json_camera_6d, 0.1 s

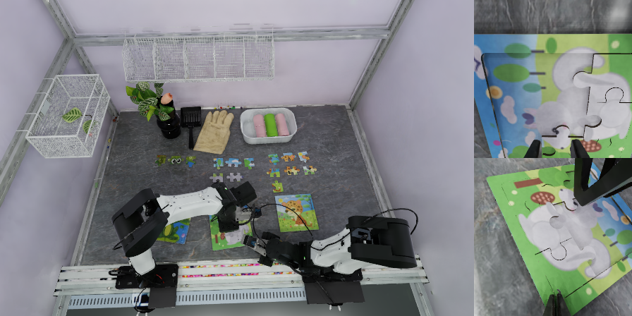R 51 301 935, -68 -2 73, 33 -90 29, 0. L -28 235 953, 5 50 86, 14 85 -51, 23. Camera 970, 0 -53 -85
{"right": {"position": [0.051, 0.301, 0.935], "rotation": [-0.648, -0.439, -0.622, 0.334, -0.898, 0.285], "gripper": 0.000}, "left": {"position": [-0.028, 0.235, 0.953], "rotation": [0.989, -0.147, 0.034, 0.144, 0.850, -0.506], "gripper": 0.023}}

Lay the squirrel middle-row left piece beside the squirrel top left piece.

{"right": {"position": [0.051, 0.301, 0.935], "rotation": [-0.648, -0.439, -0.622, 0.334, -0.898, 0.285], "gripper": 0.000}, "left": {"position": [-0.030, 0.243, 0.960], "rotation": [0.989, -0.144, 0.041, 0.144, 0.845, -0.514], "gripper": 0.023}}
